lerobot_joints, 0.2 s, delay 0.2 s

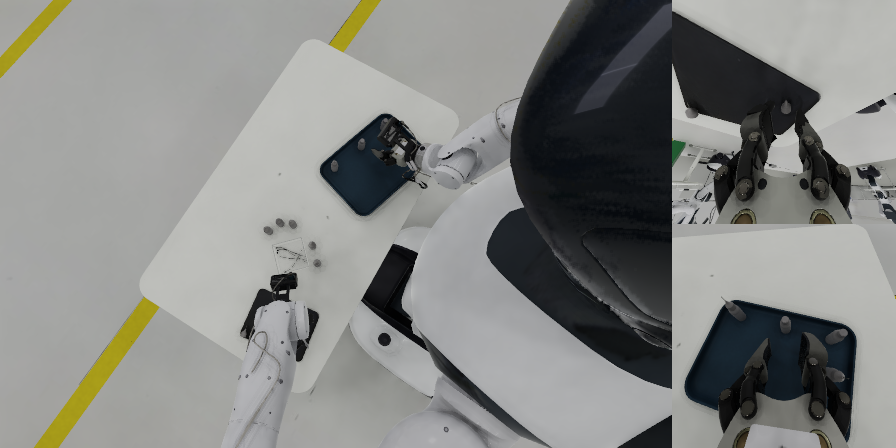R joints -84 -27 25 -112 -15 46 -27, 324 -266 80, 85 0 -53, 0 -100 -1, 40. L joints 20 -33 22 -107 25 12 -56, 245 279 45, -5 7 -100, -76 -65 -1, 25. Camera 212 137 972, 10 -15 -98, -84 -54 0
{"right_j1.pos": -83.6, "right_j2.pos": -27.1, "right_j3.pos": 24.7, "right_j4.pos": -112.0, "right_j5.pos": -15.4, "right_j6.pos": 46.1, "right_j7.pos": -26.6, "right_grip.pos": 33, "left_j1.pos": 20.4, "left_j2.pos": -33.3, "left_j3.pos": 22.3, "left_j4.pos": -107.4, "left_j5.pos": 24.9, "left_j6.pos": 12.2, "left_j7.pos": -56.0, "left_grip.pos": 21}

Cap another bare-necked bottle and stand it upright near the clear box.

{"right_j1.pos": -82.6, "right_j2.pos": -28.5, "right_j3.pos": 24.6, "right_j4.pos": -109.7, "right_j5.pos": -15.9, "right_j6.pos": 45.2, "right_j7.pos": -26.0, "right_grip.pos": 34, "left_j1.pos": 20.9, "left_j2.pos": -34.0, "left_j3.pos": 22.3, "left_j4.pos": -106.6, "left_j5.pos": 25.0, "left_j6.pos": 12.3, "left_j7.pos": -55.6, "left_grip.pos": 22}
